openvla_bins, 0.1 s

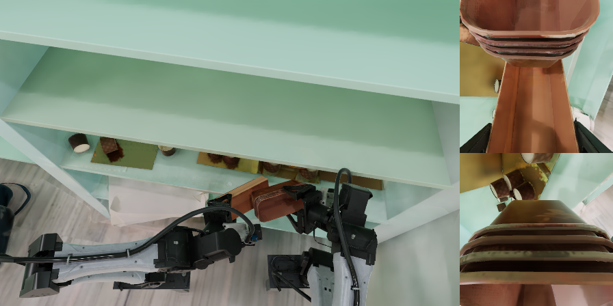R 159 131 770, -60 -22 77, 14 91 38, 73. L 2 155 772, 39 -41 82, 14 91 39, 74. Camera 917, 2 -48 -88

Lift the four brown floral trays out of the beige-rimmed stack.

128 128 128 128 128 128 194 118 124 128 127 133 119 195
